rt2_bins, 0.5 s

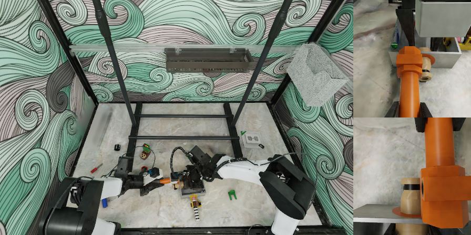R 216 29 28, -7 51 -86, 99 15 1, 29. L 220 136 46, 15 -86 -49, -99 -17 0, 21. Camera -52 74 844, 63 -1 -78, -1 -100 1

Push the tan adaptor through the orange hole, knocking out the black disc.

0 128 128 128 128 128 128 255 127 127 128 128 128 128 255
